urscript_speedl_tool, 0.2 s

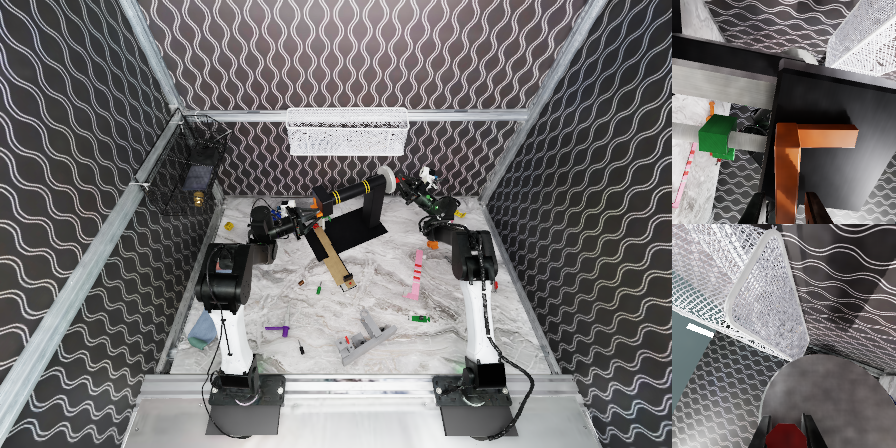R 220 660 736, -75 -39 53, -20 90 38, 18. L -67 696 602, 89 0 46, -9 -98 17, 25. Camera 900, 0 78 63, 100 0 0

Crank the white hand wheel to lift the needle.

speedl(in_tool([-0.003, -0.039, 0.005, -0.02, -0.01, 0.00]), a=5) # right
rq_move(246) # right
speedl(in_tool([0.000, 0.000, 0.000, 0.00, 0.00, 0.00]), a=5) # left
rq_move(187) # left
